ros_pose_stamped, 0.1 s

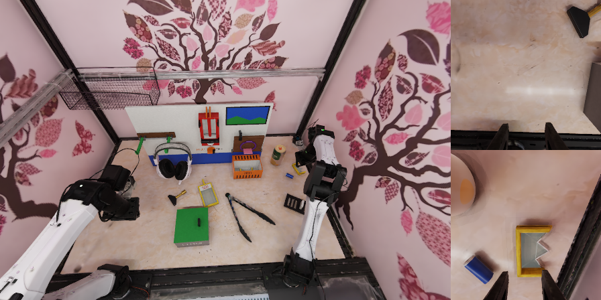R 478 -488 63, 18 3 -98, 26 -97 1, 33. L 205 271 163, 17 1 -99, 3 -100 0, 34. Camera -73 -51 817, 66 -4 -75, -5 -100 1
right_pose: {position: {x: 0.4777, y: -0.4881, z: 0.0632}, orientation: {x: -0.988, y: -0.129, z: -0.089, w: 0.005}}
right_gripper: {position: 0.0328}
left_pose: {position: {x: 0.2045, y: 0.2713, z: 0.1631}, orientation: {x: -0.996, y: -0.014, z: -0.086, w: 0.001}}
left_gripper: {position: 0.0341}

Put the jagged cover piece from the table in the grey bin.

right_pose: {position: {x: 0.4865, y: -0.4858, z: 0.0417}, orientation: {x: -0.986, y: -0.129, z: -0.105, w: -0.001}}
right_gripper: {position: 0.0339}
left_pose: {position: {x: 0.2044, y: 0.2714, z: 0.1633}, orientation: {x: -0.996, y: -0.014, z: -0.086, w: 0.002}}
left_gripper: {position: 0.0353}
